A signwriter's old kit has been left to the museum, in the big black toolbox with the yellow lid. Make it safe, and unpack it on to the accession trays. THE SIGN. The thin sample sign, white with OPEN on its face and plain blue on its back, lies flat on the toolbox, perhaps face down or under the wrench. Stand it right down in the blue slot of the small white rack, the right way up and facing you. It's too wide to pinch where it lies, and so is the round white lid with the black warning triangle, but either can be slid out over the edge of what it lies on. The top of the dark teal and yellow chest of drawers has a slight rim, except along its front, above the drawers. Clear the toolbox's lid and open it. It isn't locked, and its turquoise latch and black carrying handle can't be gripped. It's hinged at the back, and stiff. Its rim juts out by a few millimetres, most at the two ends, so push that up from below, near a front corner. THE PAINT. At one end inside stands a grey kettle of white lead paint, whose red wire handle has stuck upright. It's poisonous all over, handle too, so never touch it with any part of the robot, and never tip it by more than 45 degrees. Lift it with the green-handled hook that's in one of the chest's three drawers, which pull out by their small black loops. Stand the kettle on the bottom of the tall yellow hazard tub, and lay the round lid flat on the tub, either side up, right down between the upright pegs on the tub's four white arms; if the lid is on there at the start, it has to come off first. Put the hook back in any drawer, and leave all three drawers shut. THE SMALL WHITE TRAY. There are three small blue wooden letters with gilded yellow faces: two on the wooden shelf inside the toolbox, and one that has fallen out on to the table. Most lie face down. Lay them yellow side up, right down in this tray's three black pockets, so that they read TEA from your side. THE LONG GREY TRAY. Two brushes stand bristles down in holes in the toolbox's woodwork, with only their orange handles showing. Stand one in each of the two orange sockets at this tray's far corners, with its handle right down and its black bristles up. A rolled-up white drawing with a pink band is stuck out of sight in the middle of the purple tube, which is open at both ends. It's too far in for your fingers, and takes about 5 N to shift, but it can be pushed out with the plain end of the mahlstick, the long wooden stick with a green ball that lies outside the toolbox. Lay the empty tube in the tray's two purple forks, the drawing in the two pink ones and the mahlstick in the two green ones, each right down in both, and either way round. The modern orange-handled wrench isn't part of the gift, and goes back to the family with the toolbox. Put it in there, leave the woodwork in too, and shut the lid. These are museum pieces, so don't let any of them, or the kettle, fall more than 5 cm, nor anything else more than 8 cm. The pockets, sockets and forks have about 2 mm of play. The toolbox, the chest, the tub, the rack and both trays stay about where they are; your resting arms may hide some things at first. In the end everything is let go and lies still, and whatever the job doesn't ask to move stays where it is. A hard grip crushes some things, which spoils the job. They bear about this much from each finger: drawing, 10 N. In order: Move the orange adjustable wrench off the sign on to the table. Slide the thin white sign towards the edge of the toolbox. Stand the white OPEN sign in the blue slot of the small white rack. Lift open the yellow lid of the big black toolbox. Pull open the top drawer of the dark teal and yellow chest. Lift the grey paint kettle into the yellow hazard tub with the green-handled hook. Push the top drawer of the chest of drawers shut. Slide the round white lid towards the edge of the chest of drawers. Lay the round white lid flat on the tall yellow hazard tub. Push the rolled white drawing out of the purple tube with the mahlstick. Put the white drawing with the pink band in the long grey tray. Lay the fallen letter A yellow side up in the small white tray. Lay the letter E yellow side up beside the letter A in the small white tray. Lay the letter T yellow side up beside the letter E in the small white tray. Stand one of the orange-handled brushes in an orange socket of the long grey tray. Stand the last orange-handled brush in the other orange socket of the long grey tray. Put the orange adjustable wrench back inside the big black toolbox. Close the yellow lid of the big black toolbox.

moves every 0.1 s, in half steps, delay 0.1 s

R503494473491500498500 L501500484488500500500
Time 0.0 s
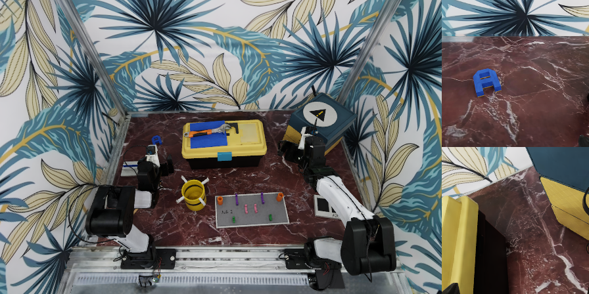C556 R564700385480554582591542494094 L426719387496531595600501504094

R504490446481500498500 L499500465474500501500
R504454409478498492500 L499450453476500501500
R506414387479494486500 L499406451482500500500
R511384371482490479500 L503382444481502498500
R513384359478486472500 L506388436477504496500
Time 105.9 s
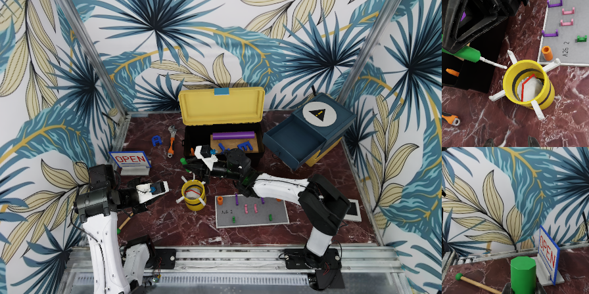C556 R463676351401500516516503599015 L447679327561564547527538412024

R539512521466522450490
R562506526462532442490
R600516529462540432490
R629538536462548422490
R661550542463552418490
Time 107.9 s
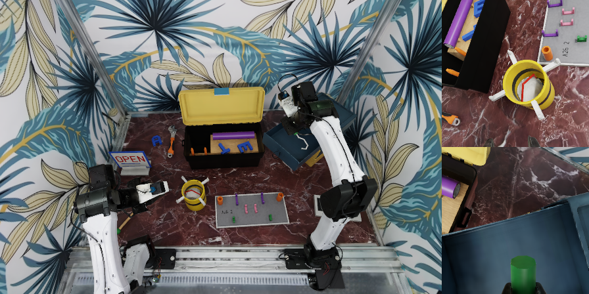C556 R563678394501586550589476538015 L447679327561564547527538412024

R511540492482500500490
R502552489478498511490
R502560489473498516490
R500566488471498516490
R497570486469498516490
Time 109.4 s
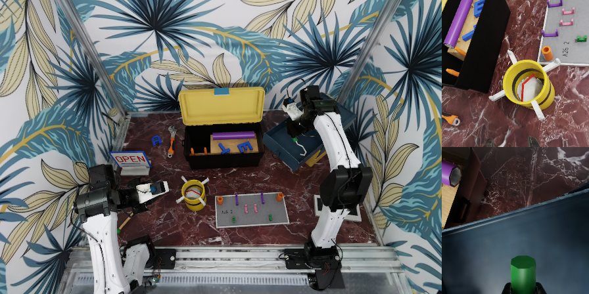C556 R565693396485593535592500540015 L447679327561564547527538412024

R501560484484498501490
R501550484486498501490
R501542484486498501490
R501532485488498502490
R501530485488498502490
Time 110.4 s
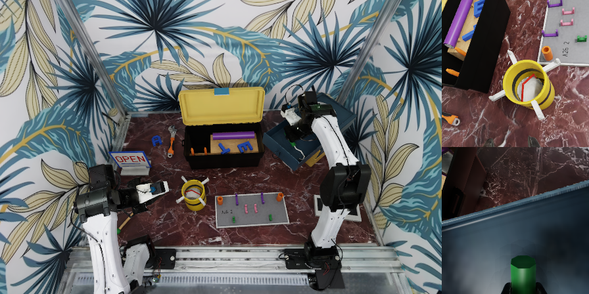C556 R565699394484594531591502540021 L447679327561564547527538412024

R500514492494500499500
R499510494
R499506496
hold
hold
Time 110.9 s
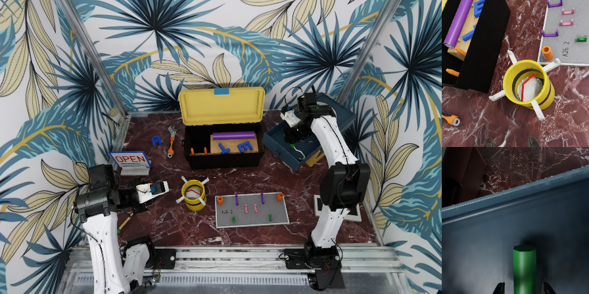C556 R565701393484595528591503540027 L447679327561564547527538412024

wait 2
R510478490499502496500
R520456480496502493500
R526418489511506473500
R532382506530508457500
R513376493536532454500
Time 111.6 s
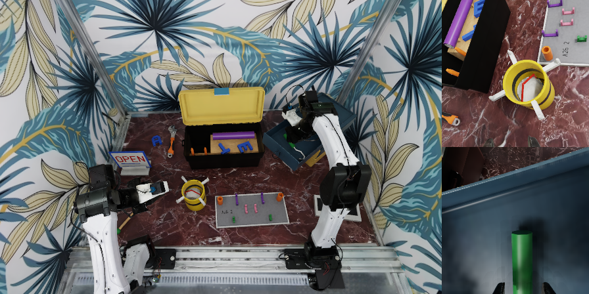C556 R567697392490596527592499539027 L447679327561564547527538412024

R490370471539556458500
R467388445537580472534
R460412432537596482534
R464440421541604492518
R468456421546606497500
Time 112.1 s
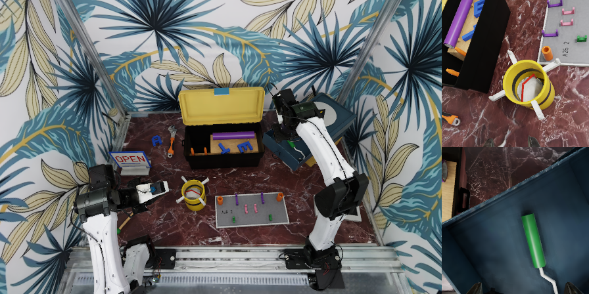C556 R555683383521590539597475505060 L447679327561564547527538412024

R472470422553604502500
R476480421560600504500
R479502433565596510500
R477516445570592513500
R487538474567584511500
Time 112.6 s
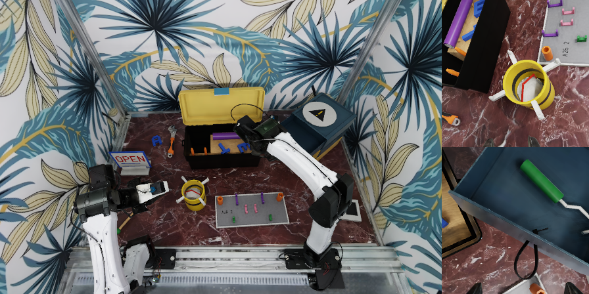C556 R542688367542580543586481452060 L447679327561564547527538412024

R494556499563578508500
R513556526547556501500
R527544542534536497500
R540508549528520497500
R550484555524510497500
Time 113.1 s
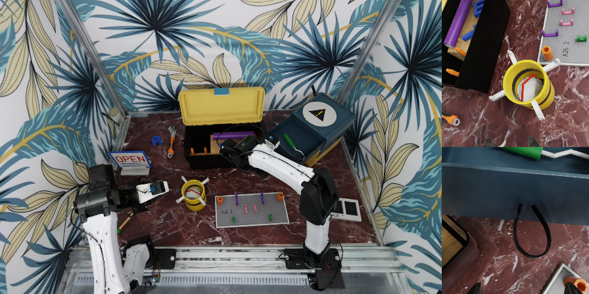C556 R542701367554573542566494425060 L447679327561564547527538412024

R557478560520504496500
R561474563515498495500
R569464568515496495500
R573456569515494495500
R575456569515494495500
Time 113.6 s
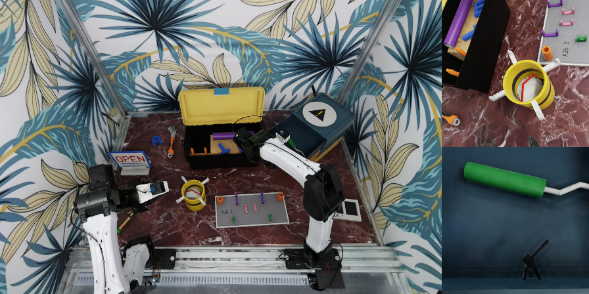C556 R554703378555572542563496422060 L447679327561564547527538412024

R577458568513494493500
R577462568513494493500
R576462566511494496500
R576462564511496496500
R576462564511496496500
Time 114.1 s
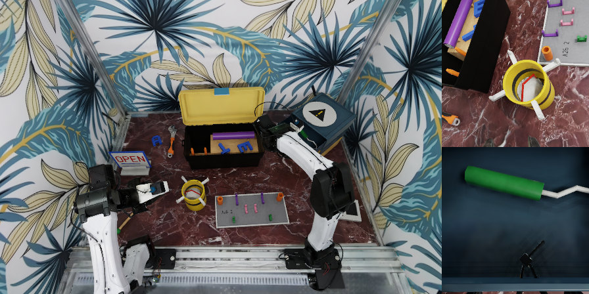C556 R570703389556571542563496423060 L447679327561564547527538412024

R566462556511498496500
R555464550511500496500
R539464543512500498500
R529466541512500498500
R526472540511500496500
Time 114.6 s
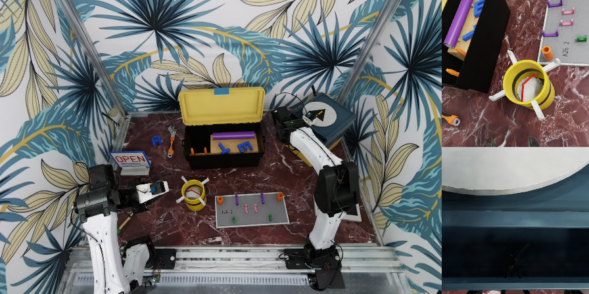C556 R580701396556571542563496423060 L447679327561564547527538412024

R528472537511502496500
R520472531512502498500
R515472526512502498500
R508472521512502498500
R506472519512502498500
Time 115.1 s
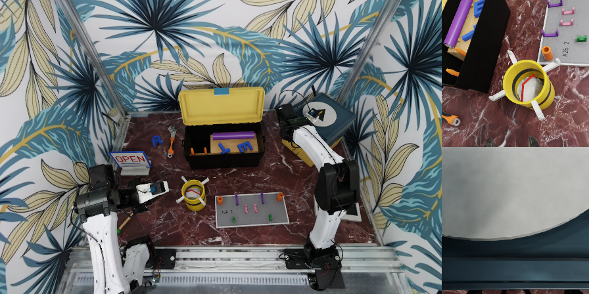C556 R583702398556571542563495423060 L447679327561564547527538412024

R506472519512502498500
R506472519512502498500
R507474517512502498500
R508482511507502496500
R507488505505502497500
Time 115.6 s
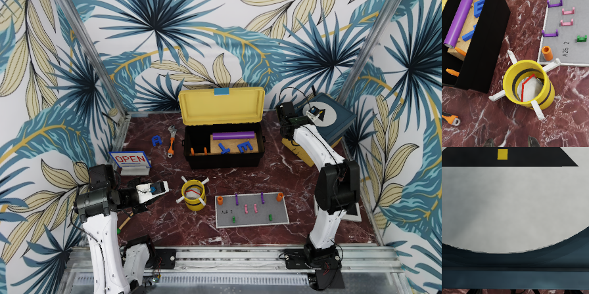C556 R583699400556570545563499423060 L447679327561564547527538412024

R507490503
R507490503
R507490503
R505492503
R505492503
R504492501
R504494501
R502496500
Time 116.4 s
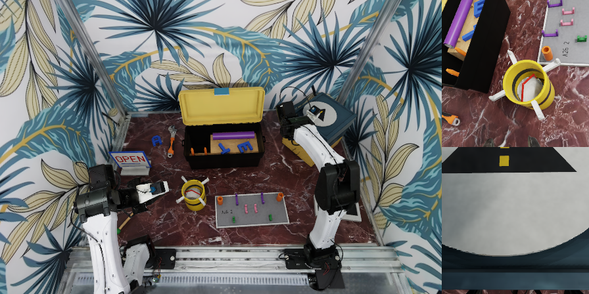C556 R583699400557569545563499423060 L447679327561564547527538412024

hold
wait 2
R491500484500504500500
R480500469500506500500
R453498448504512507500
R430498426507516515500
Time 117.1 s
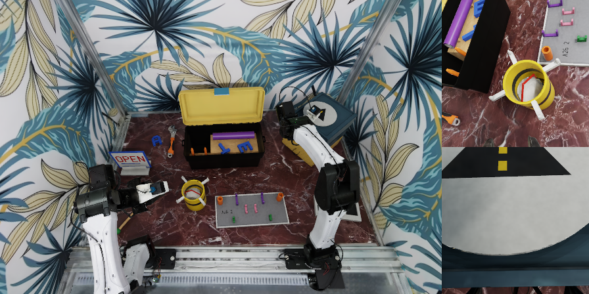C556 R583698400559567545561500421060 L447679327561564547527538412024

R440476422517530533534
R465458425523544546534
R496454448523556563518
R506456470521560575500
R509472486517556586500
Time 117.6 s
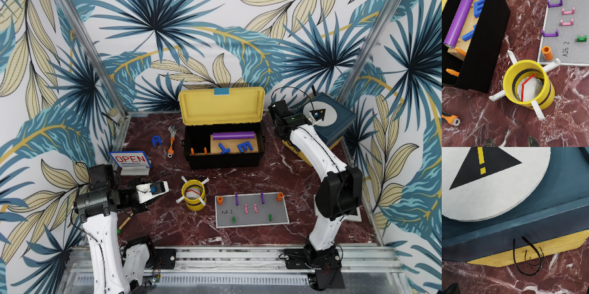C556 R577685394554570548535533412093 L447679327561564547527538412024

R507490495512550591500
R507510505506544595500
R505520517505538597500
R508534521500528584500
R508542521495522568500
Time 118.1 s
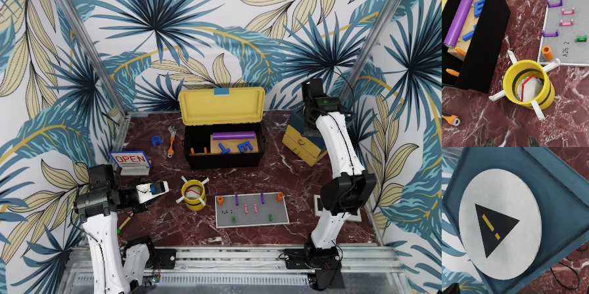C556 R588676399535579550488557419093 L447679327561564547527538412024

R485546507489508549500
R467544498487500535500
R455542489485494525500
R458538486483492520500
R461536487485492517500
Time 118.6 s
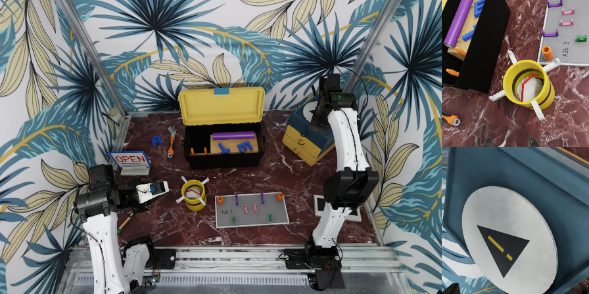C556 R593677403525583550469556423093 L447679327561564547527538412024

R463536487485492515500
R469532490486492513500
R474524491490494510500
R483514495493496505500
R491504496
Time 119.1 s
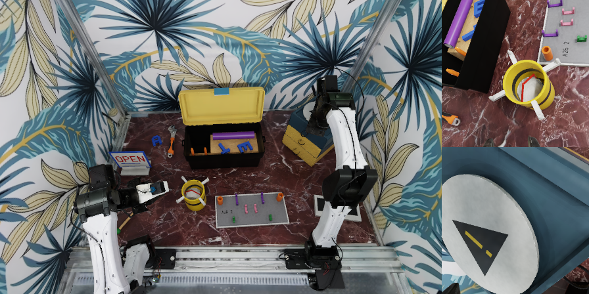C556 R589681401518587546467549419093 L447679327561564547527538412024

hold
hold
R502496502
R503496504
R503496504
R503496504
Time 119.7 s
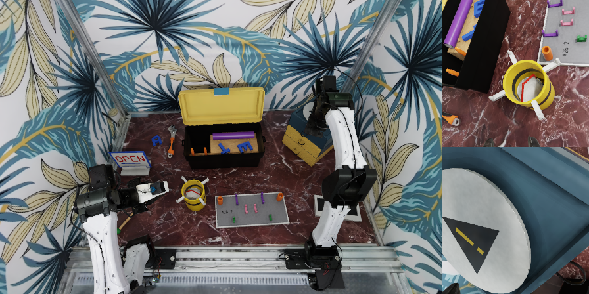C556 R588681401517588545468548418093 L447679327561564547527538412024

hold
hold
hold
R505518505492498502500
R510536508485498505500
R514542518485498505500
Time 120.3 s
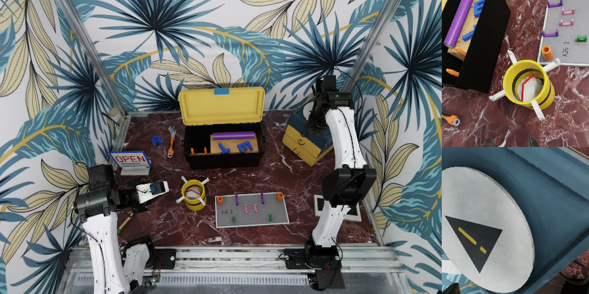C556 R588682402517588544468547418093 L447679327561564547527538412024

R512542520489498506500
R513532512495500505500
R509520504
R505518497498498502500
R504526491
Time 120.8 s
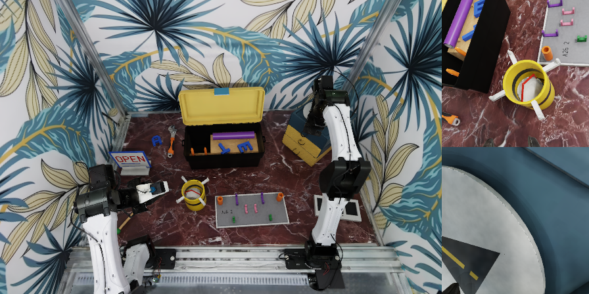C556 R589689405515591539467542415093 L447679327561564547527538412024

R504518491
R504510491
R504508489
R506508487
R506508487495498503500
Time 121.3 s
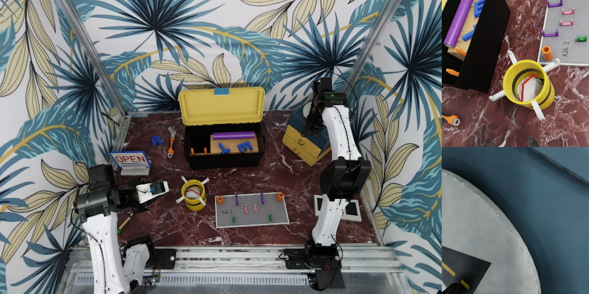C556 R589690406515590540467543416093 L447679327561564547527538412024

R506508487
R504508487494500501500
R504508487
R504508487
R504506489
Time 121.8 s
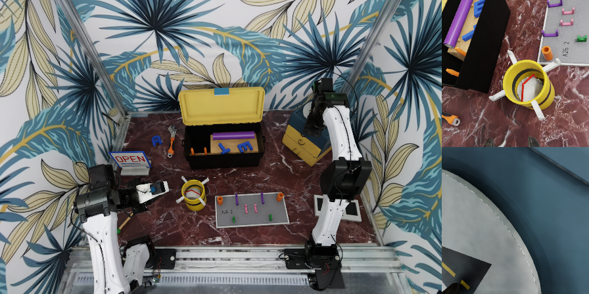C556 R590690406514590541467543416093 L447679327561564547527538412024

R502506489
R502506489
R502506489
R502506491
R502506491
R502506491
R502506491
R502504491
R502506491
R501504494
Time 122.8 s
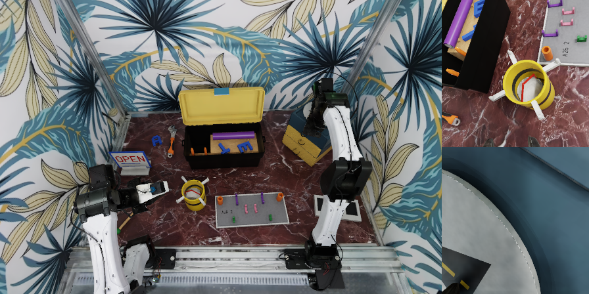C556 R590690405514590540467543416093 L447679327561564547527538412024

R501504496
R501504496
R502504498
R500504498
R500504500
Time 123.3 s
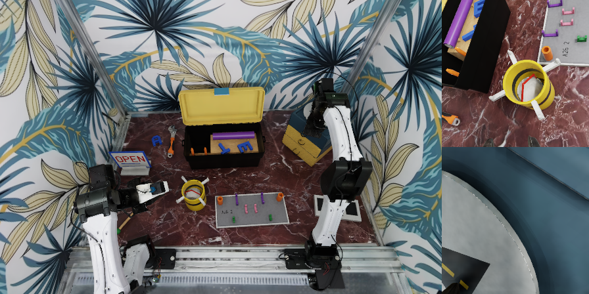C556 R590690405514591539467542415094 L447679327561564547527538412024

R500506500
R500504500
R500504502
R500504502
R500504502
R500504502
R491504496
R482504489500502500500
R474504481
R466504472
R463504469
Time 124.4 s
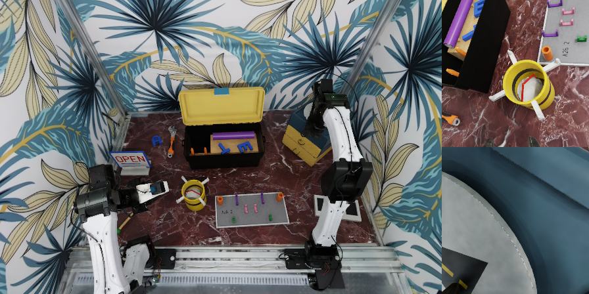C556 R590690403517590539465543417094 L447679327561564547527538412024

R455504470
R449504471499494504500
R443504470499490506500
R449504478500490508500
R456504486498490509500
